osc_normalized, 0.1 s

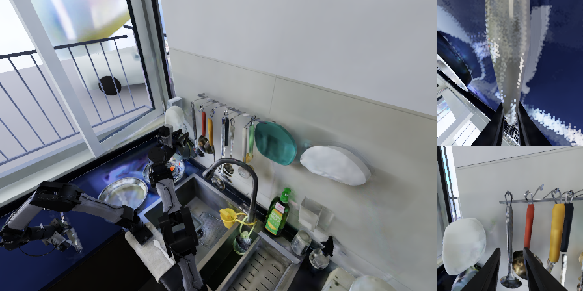R 317 163 479, 95 16 29, 17 -99 -2, 39. L -241 472 37, 51 25 -82, -86 6 -51, 20. Camera -95 -428 984, 57 52 -63, 67 -74 -1

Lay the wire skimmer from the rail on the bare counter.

[0.000, 0.000, 0.000, 0.000, 0.000, 0.000, 0.18, 0.000, 0.000, 0.000, 0.003, -0.003, -0.001, 1.00]
